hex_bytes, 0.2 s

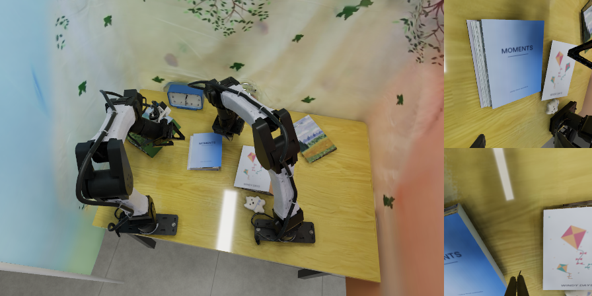R 34 859 506, 13 99 -8, 93 -14 -33, 0. L -157 814 471, 68 73 7, 73 -68 -5, 56. Camera 952, 0 88 48, 100 0 0

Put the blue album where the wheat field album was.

7BC75083E88D7CF884FFF7E47DC8D173B7947C06F4
